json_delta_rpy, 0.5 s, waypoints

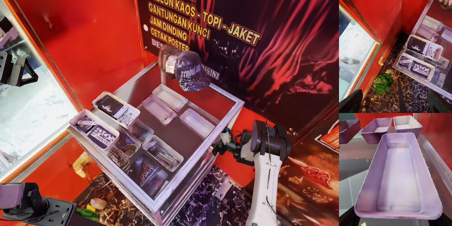R 472 -223 15, 46 81 -37, 86 -52 -6, 91. L 271 352 546, 48 -1 -88, -2 -100 1, 92. Camera -22 -103 928, 55 10 -83, 19 -98 0

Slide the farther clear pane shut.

{"right": {"position": {"x": -67.8, "y": -51.9, "z": 49.6}, "rotation": {"roll": 2.0, "pitch": -4.3, "yaw": 3.7}, "grip": 0.31}, "left": {"position": {"x": 0.1, "y": -0.1, "z": 0.0}, "rotation": {"roll": 0.0, "pitch": 0.1, "yaw": 0.0}}}
